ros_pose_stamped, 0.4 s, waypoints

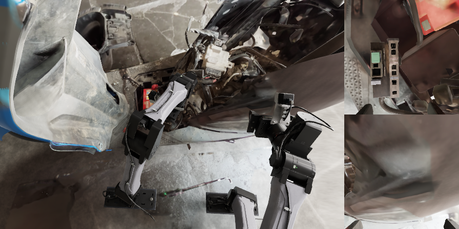R 274 -257 312, 83 -1 -56, -3 -100 -1, 92. L 352 70 89, -4 25 -97, 91 -38 -13, 60. Camera -15 42 930, 40 2 -92, 5 -100 1
right_pose: {position: {x: 0.2737, y: -0.2568, z: 0.3123}, orientation: {x: 0.884, y: -0.014, z: 0.467, w: 0.000}}
right_gripper: {position: 0.0920}
left_pose: {position: {x: 0.3524, y: 0.0704, z: 0.0885}, orientation: {x: -0.829, y: -0.544, z: -0.052, w: 0.114}}
left_gripper: {position: 0.0602}

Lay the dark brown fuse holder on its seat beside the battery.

right_pose: {position: {x: 0.2737, y: -0.2568, z: 0.3124}, orientation: {x: 0.884, y: -0.014, z: 0.467, w: 0.000}}
left_pose: {position: {x: 0.3388, y: 0.0790, z: 0.0958}, orientation: {x: -0.822, y: -0.550, z: -0.030, w: 0.147}}
left_gripper: {position: 0.0595}
